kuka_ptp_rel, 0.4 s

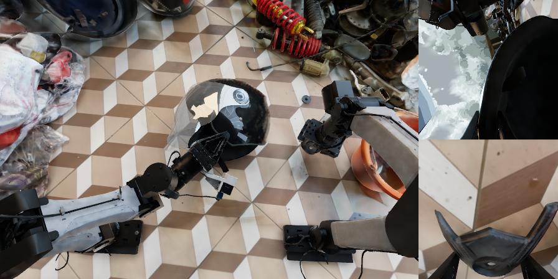R joints 1 95 59 -55 1 31, 275 -308 55, -1 -1 -100, -51 -86 2, 70. L joints -59 84 24 64 -12 111, 239 -21 218, 68 -73 5, 29 20 -94, 21. Camera 57 0 731, 32 2 -95, 3 -100 -2

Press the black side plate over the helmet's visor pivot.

R: PTP_REL {A1 0.00, A2 -0.35, A3 -0.29, A4 0.37, A5 -0.01, A6 -0.01}
R: GRIP(63.9)
L: GRIP(0.0)
